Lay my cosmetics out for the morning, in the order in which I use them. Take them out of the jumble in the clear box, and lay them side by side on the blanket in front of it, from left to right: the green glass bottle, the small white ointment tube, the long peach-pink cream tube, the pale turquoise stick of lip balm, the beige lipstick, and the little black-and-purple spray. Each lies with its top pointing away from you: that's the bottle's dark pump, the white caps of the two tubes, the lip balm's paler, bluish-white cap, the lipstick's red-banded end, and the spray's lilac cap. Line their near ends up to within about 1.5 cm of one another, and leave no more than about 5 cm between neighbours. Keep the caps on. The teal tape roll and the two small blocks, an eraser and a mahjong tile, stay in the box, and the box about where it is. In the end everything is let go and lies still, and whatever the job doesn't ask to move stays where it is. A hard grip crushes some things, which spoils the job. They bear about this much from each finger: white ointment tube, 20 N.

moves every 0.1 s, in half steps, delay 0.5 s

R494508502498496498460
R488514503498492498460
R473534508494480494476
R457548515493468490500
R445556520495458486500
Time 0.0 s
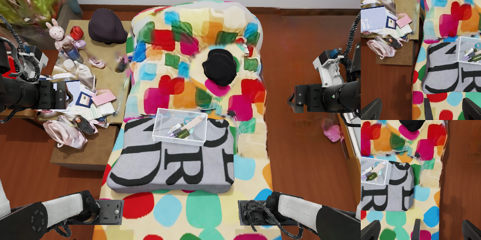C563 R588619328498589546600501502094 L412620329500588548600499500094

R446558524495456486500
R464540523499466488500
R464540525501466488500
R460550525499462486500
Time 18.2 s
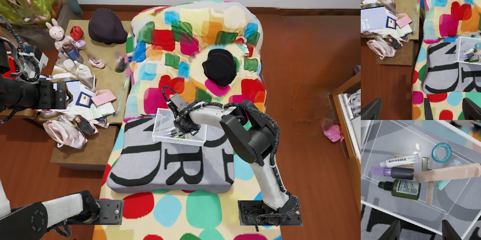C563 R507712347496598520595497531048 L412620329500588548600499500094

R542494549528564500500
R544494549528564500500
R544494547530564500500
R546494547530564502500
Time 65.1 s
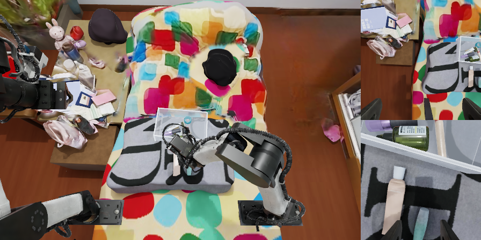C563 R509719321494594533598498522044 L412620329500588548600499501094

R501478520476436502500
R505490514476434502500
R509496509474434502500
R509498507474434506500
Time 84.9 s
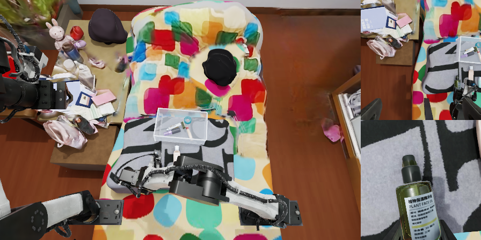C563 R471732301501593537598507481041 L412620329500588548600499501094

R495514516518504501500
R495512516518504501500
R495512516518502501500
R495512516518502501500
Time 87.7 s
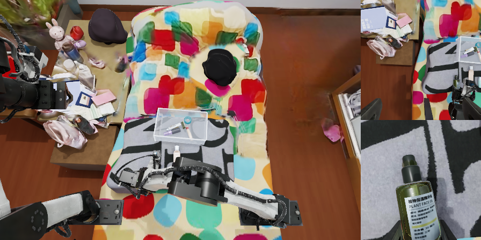C563 R470733301499592539598509481041 L412620329500588548600499501094

R501506512512502499500
R501506512512502499500
R501508510510502499518
R500508506506502500518
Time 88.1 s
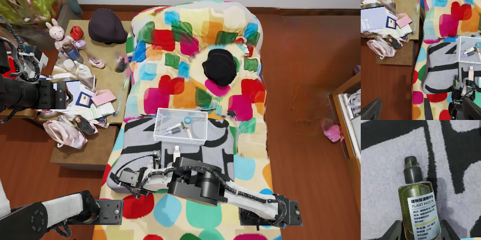C563 R470733301499592539598509481046 L412620329500588548600499501094

R500504504504502500510
hold
hold
hold
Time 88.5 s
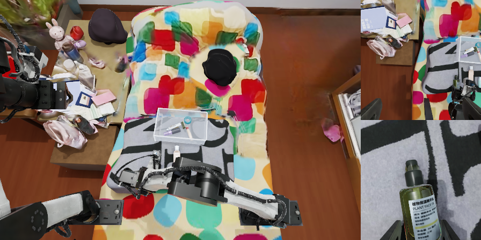C563 R470733302500591542598509481049 L412620329500588548600499501094

R500486500
R502472500
R510436505498498500495
R519400511498496498495
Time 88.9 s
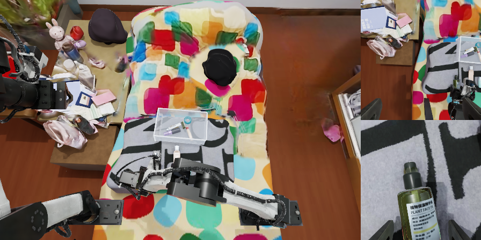C563 R470734303500590544598509481063 L412620329500588548600499501094

R532388530494488496488
R540390547492480497488
R553410564487474493488
R548448547487478491493
R541460541485472493488
R541462537484466495488
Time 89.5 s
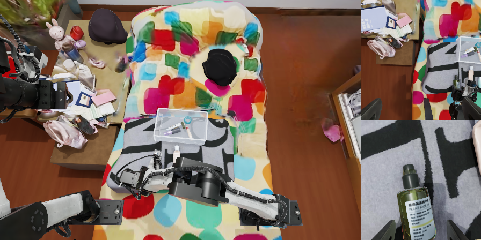C563 R471729303500590544598509481056 L412620329500588548600499501094

R544452547482462497491
R523450542486470505500
R524450548486468507500
R527456546486464505500
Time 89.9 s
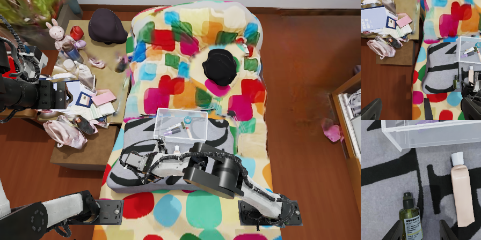C563 R478718314501590543599506486040 L412620329500588548600499501094

R538458551484458505500
R525460540486466507500
R525460544489466509500
R525462544489462509500
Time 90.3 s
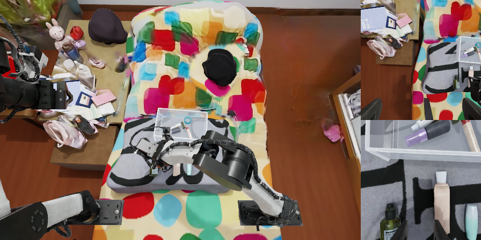C563 R486716321501593538600500497029 L412620329500588548600499501094

R532462552487458509500
R523464540489466509500
R526466546491464511500
R524466548491460511500
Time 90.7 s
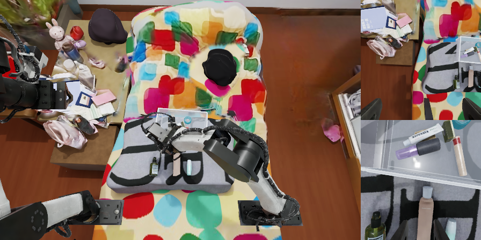C563 R494714330500595532600498508029 L412620329500588548600499501094

R526466556489456513500
R529472562491458513500
R524480556491462513500
R519494535489464509500
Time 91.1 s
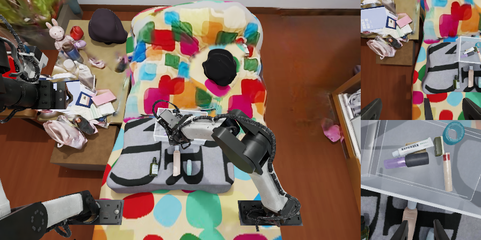C563 R501713338497596526598497520029 L412620329500588548600499501094

R509504513486468507500
R508518501486472505500
R508522495486478505500
R506520498488482507500
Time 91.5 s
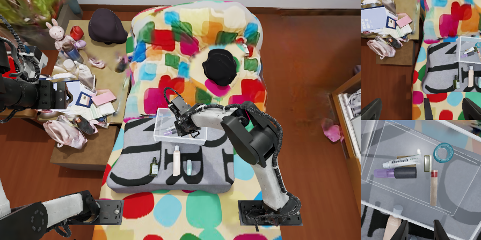C563 R507711349492597524594499533029 L412620329500588548600499501094

R502516502491484509500
R500512504491486509500
R496506502493488511500
R494506500493490511500
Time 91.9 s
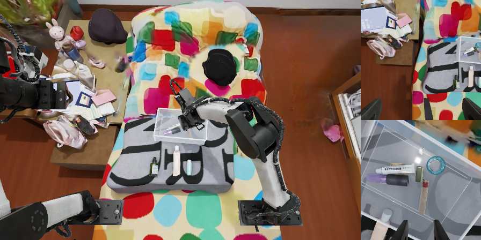C563 R510712354490597522590500543029 L412620329500588548600499501094

R494508498493490511500
R494514496493492511500
R492510499493492511500
R490504499495494510500
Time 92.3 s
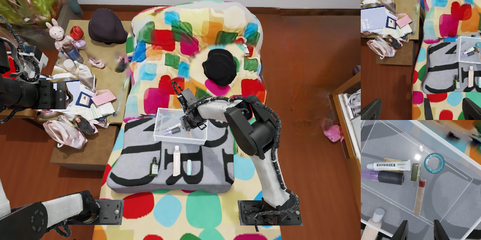C563 R512716355490598519589500546029 L412620329500588548600499501094

R488498503497494512500
R488494503497494512500
R488494503497494512500
R488496503497494512500
